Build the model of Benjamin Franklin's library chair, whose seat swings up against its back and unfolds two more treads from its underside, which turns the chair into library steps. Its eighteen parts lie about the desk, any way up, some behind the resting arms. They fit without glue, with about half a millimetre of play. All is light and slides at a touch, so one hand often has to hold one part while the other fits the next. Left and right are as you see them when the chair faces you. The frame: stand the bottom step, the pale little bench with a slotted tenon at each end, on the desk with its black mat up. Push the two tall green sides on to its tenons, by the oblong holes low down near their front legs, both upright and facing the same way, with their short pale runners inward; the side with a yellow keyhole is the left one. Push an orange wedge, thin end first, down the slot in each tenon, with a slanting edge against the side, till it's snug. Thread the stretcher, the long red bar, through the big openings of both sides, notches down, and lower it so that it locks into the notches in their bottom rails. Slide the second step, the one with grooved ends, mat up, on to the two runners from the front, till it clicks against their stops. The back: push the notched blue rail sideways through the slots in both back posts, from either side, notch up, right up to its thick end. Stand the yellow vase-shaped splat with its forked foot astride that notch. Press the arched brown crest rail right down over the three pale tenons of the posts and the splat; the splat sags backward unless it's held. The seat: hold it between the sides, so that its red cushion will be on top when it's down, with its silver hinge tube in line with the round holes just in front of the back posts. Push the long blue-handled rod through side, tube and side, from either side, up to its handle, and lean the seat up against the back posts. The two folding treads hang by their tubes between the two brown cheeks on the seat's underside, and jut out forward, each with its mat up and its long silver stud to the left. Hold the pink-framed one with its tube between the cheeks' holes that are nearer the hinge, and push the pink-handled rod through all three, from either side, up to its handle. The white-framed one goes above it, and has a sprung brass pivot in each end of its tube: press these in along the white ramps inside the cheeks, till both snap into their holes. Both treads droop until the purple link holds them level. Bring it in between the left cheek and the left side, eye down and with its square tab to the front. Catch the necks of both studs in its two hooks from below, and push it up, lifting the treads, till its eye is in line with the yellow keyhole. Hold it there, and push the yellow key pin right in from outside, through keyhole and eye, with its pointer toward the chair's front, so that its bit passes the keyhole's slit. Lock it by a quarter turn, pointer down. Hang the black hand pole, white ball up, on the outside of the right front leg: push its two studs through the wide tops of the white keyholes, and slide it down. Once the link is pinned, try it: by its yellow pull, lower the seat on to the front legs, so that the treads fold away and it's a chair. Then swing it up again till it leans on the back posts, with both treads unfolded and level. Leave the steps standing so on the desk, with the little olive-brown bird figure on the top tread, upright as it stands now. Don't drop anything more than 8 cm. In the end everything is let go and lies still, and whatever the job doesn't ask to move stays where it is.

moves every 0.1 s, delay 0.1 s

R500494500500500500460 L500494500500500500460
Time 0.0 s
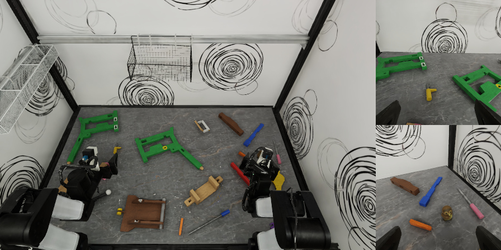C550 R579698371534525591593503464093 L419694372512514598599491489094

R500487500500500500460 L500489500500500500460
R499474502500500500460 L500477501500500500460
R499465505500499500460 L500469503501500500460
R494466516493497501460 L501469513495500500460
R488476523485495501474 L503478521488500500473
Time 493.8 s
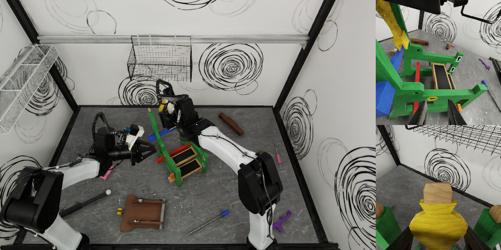C550 R481663404455543578585496552062 L472683372592524529536471411028

R496487503509501509490 L502500501
R498492500508501508490 L503500501
R498488500507501507490 L502500501
R498484500507501507490 L502500501
R498484499505501506490 L502500502
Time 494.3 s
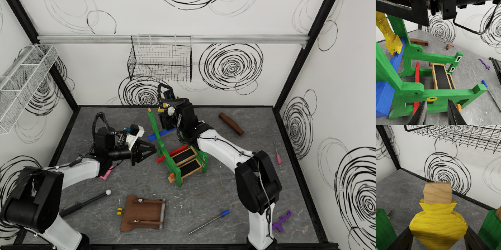C550 R480665405454538580586496551062 L472683372593524529535471411028

R498483499505501506490 L502500502
R498482499505501506490 L502500502
R498482499505500506490 L502500501
R498482499505500505490
R498482499505500505490
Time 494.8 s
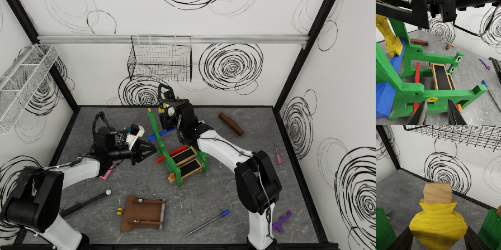C550 R480665405454538580586497551062 L472683372593524529535471411028

R498481499505500505490
R498481499505500505490
R498481499505500505490
R498481499505500505490
R498481499505500505490
R498482499505500504490
R499483499505500503490
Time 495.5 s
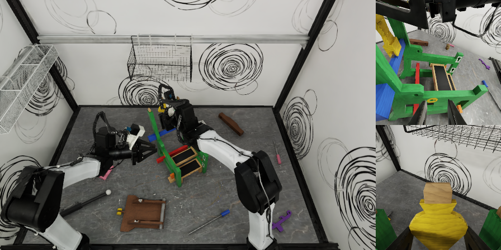C550 R480665405453537580586498551062 L473683372593524529535472411028

R500485499504500503490
R501487499503500502490
R502488499502500502490
R502488499
R502488499
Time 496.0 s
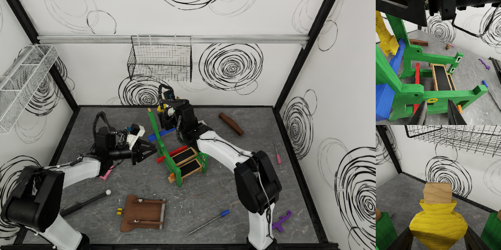C550 R479664405453535581586498551062 L473683372593524529535472411028

R502488499
R502488499
R502489499
R501492499
R500496500
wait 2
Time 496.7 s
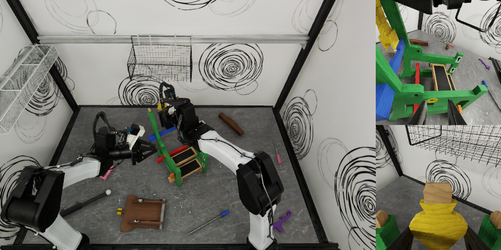C550 R480661405452533582586498551062 L473683372593524529535472411028

hold
R500501501
R500502501
R501504500
R501505500
R501506499
R501506499
R501505499
R501504499
R500504498
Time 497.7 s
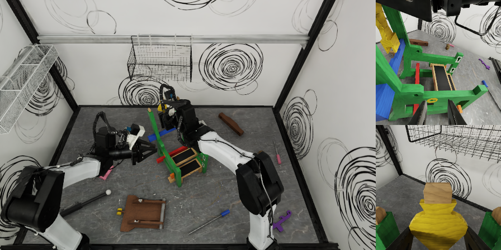C550 R480662405452533581586498551062 L473683372593524529535472411028

R501504498
R501504498
R501504498
R501502499
hold
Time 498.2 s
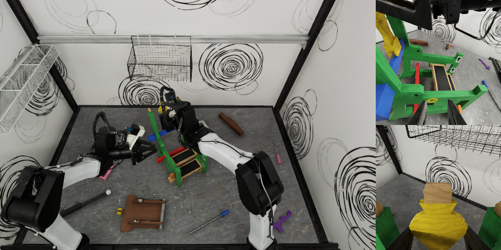C550 R480664404452533581586498551062 L473683372593524529535472411028

hold
hold
hold
hold
hold
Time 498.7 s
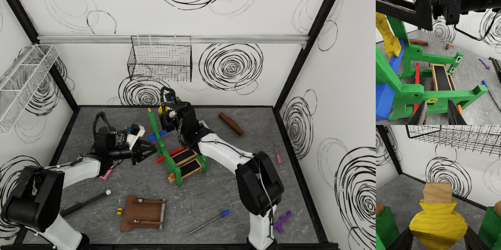C550 R480664404452533582586498551062 L473683372593524529535472411028

hold
R500502499
R500502499
R501503499
R501503500
R501503499
R500502499
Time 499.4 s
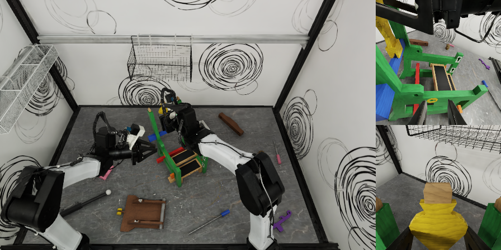C550 R481665404452533582586498551062 L473683372593524529535472411028

R501502499
R501503500
R501504499
R500505499
R501506499
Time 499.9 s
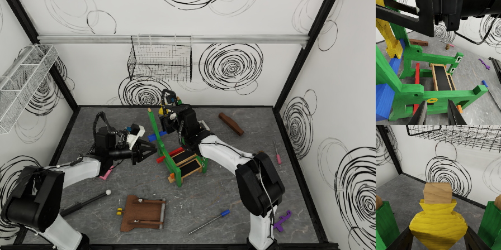C550 R481666403452532582586498551062 L473683372593524529535472411028

R501507499
R501508499
R501508498
R502510498
R502510498
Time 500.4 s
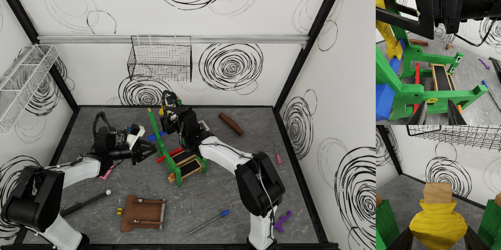C550 R481666403452531582586499551062 L473683372593524529535472411028

R501509499
R501506499
R501505499
R501506499
R501505499
R500505499
R501505499
R501505499
R501505500
R501505499
R500505499
R500505499
R500505499
R501505500
R501505500
R501505500
R500505499
R500505499
R500505499
R501505500
R501505500
R501504500
R500505499
R500505499
R500504499
R501505499
R501505499
R500506499
R500506499
R500506498
R500507498
R500506498
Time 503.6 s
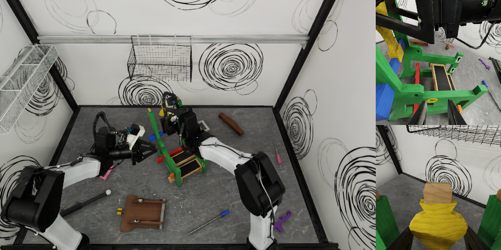C550 R481668403452531582586499551062 L473683372593524529535472411028

R499506498
R499506498
R499506498
R499506498
R500506498
R500506499
R499506499
R499505499
R499505499
R499505499
R499505499
R499505499
R499505499
R499505499
R499505499
R500505499
R500505499
R500504499
R500504499
R500504499
R500504499
R500504499
R499504499
R500504499
R500504499499500499526
R500504499499500499526
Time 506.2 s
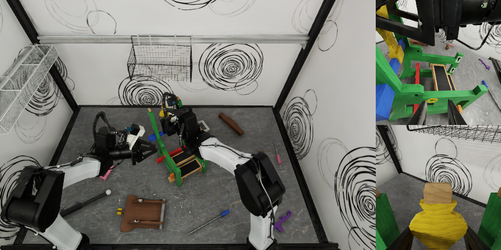C550 R481668403452532582586499551063 L473683372593524529535472411028

R500503499499500499523
hold
R500497502
R500496503
R503493498
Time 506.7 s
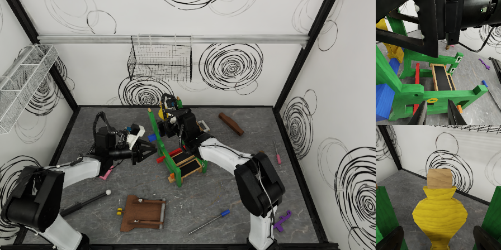C550 R481670402452534581586498551087 L473683372593524529535472411028

R506491493
R510488487
R512482484503501501500
R510480486503501502500
R508483490503501502500
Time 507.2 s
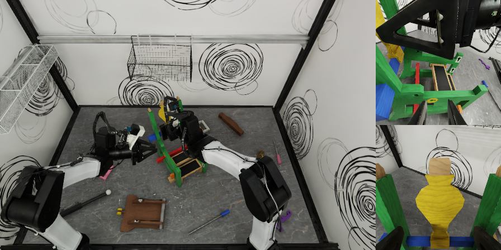C550 R484670397452536580586498552087 L473683372593524529535472411028

R516492499501502498500
R525500505499502495500
R542506509497503490500
R557509511495503486500
R573512508493502483463
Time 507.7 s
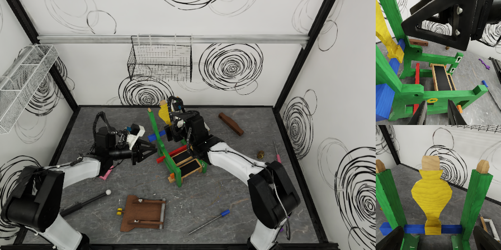C550 R492669396456540581587495550087 L473683372593524529535472411028

R579514502490501481463
R582519493487499481480
R581522486484497481500
R578529490481495482500
R575534497479493484500
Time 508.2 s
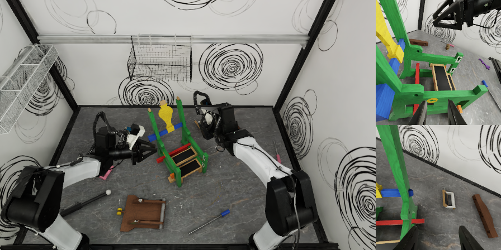C550 R525674397472559576588483545050 L473683372593524529535472411028

R566538516480492488500
R558543532481491492500
R553552537481491495500
R552556534481491498500
R550552526484491501500
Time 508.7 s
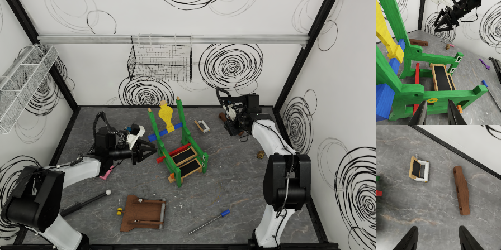C550 R553688407480579559585484550050 L473683372593524529535472411028

R549547522487492502500
R542543514489492504500
R537541510491493505500
R524538507493494505500
R514537507494494505500
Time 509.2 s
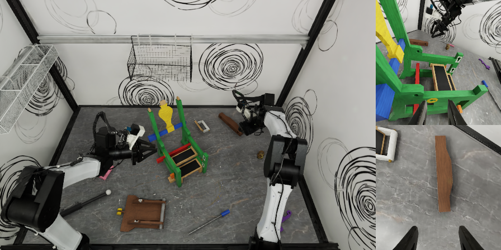C550 R573705415478586545583492555050 L473683372593524529535472411028

R502530508497495504500
R497525508498496503500
R497517506499497503500
R498511506501497503500
R500508506501498503500
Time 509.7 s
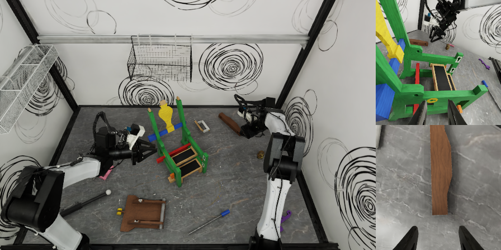C550 R575713416476588540582496557050 L473683372593524529535472411028

R500507506501498503500
R500507505501498503500
R500507505501498503500
R500507505501498503500
R500507505501498502500
R500507505501498502500
R499507504
R500505504
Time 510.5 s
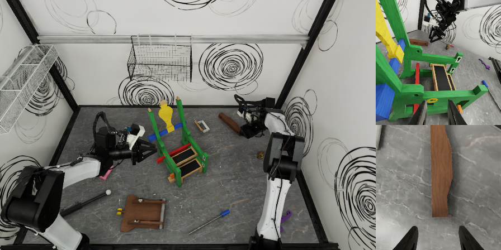C550 R575714417475588541582496558050 L473683372593524529535472411028

R500505504
R500505503
R500505503
R500506503
R500505503
R500506503
R500506503
R500506503
R499506503
R500506503
R499505503
R500503503
R500502503
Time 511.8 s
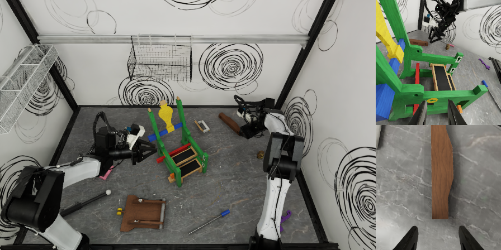C550 R574715417474588541581497558050 L473683372593524529535472411028

R500502503
R500502502
R500502503
R499506504
R498509506
R496514508
R496516509
R497514509
R496511508
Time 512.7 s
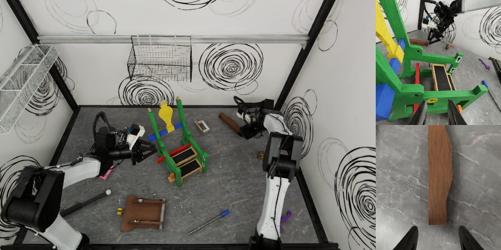C550 R575718419474588541581497558050 L473683372593524529535472411028

R495509508
R495509508
R495508507
R496509506
R496509506
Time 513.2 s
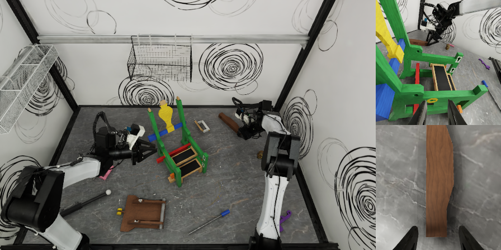C550 R574721420474587541581496559050 L473683372593524529535472411028

R497507506
R497505505
R498504503
R498503503
R498503503
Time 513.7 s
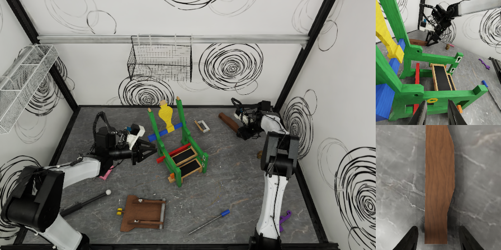C550 R573722421474587541580496559050 L473683372593524529535472411028

R498503502
R498503502
R498503502
R498503502
R498503502
R498503502
R498503502
R499502501
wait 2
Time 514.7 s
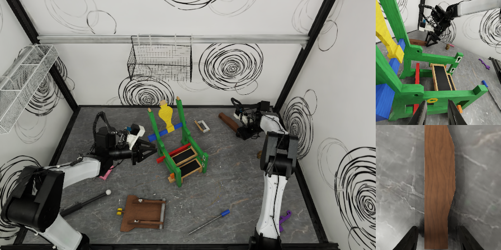C550 R573723421474587541581497559050 L473683372593524529535472411028

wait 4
R500500500500500500460
R500500500500500500460
R500500500500500500468
R500500500500500500477
R500500500500500500477
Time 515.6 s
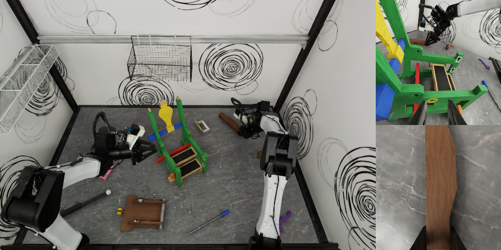C550 R573723422474587541581497559024 L473683372593524529535472411028

R500500500500500500477
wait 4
R500488500 L488500500500497502500
R500476500 L477499500500495503500
R492457494503494500490 L460498497500491506500
R484443488506489500490 L446495494500488508500
R472427475511480500490 L434496486499485511500
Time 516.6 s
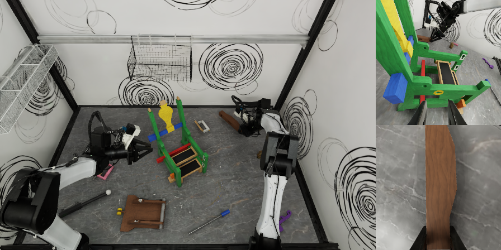C550 R573719422473587541580497559024 L466683373590527534541472413028

R462409468517473500490 L428501481496483513500
R456401460522469500490 L421507477492482515500
R454404456524467500490 L419511475488481515500
R454415449524466500490 L421510468485482514500
R454425445523465499490 L426502464485484513500
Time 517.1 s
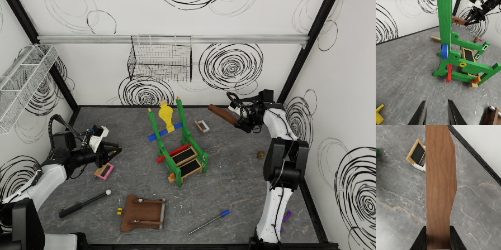C550 R560691410461579547560483578024 L434680370574540555566478428028

R448432446523464498490 L438494456486487512500
R442434449524464498490 L449491450486490510500
R431438460524464497490 L466489449490495510500
R424443469522465497490 L476486452493499511500
R425448475520468497490 L489484462498505513500
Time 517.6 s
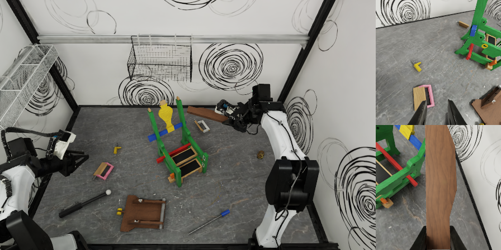C550 R539667395443567547523458588024 L407676358554556563582481446028

R430449478520471497490 L495483471502508514500
R442458478517475498490 L500486478503509512500
R450467478514478498490 L500489482503507511500
R460477480510482498490 L508485490501505506500
R467482481508485498490 L516479496500504502500
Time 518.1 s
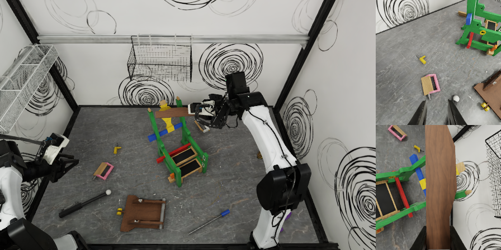C550 R512650389430559539491438578024 L404670351550561562580495440028

R476485483506489499490 L528466501499504498500
R483487485505491499490 L538458503497503495500
R492491490504494500490 L548448502495502490521
R497494494503496500490 L554443501494501487521
R500496495 L558446509489500479511
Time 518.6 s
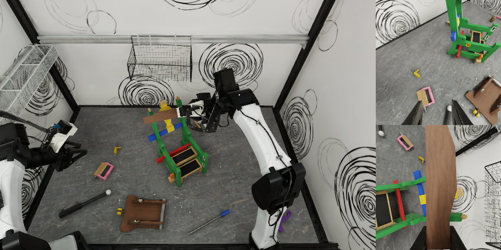C550 R503646385426558535481433572024 L417655354557558558573497432043

R500496495 L559451518485500473500
R500496495 L560464531479502468500
R500496495 L561472542475504464500
R500496495 L563477540473506465500
R501496496 L564476535474508467500
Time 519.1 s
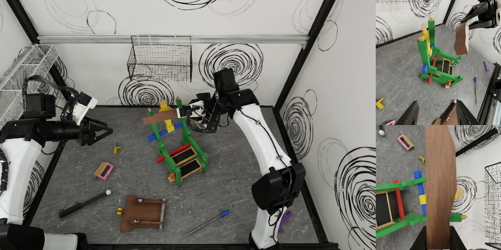C550 R503646385426558534481433571024 L442641365577547542561462430049

R501496496 L560476524477509472500
R501496497 L556476517479509476500
R501496497 L546482511484507482500
R501496498 L539487508488505487500
R501496498 L529491506493503491500
